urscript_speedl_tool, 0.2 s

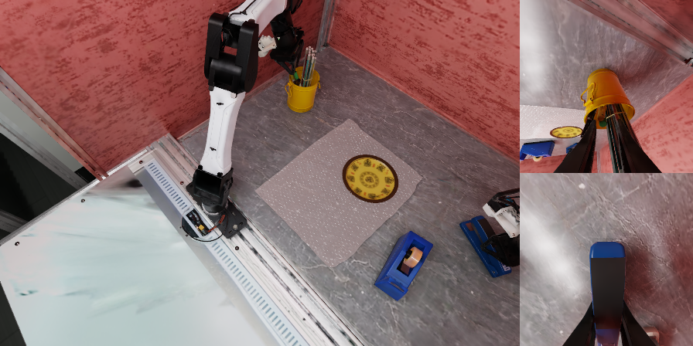R 558 705 179, -7 97 25, 97 0 25, 26. L 91 590 695, 29 96 2, 43 -15 89, 29. Camera 738, -1 87 49, 100 2 0

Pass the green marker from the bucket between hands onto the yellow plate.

speedl(in_tool([0.000, 0.000, 0.000, 0.00, 0.00, 0.00]), a=5) # right
rq_move(255) # right
speedl(in_tool([0.000, -0.004, 0.024, 0.03, 0.00, 0.00]), a=5) # left
rq_move(179) # left
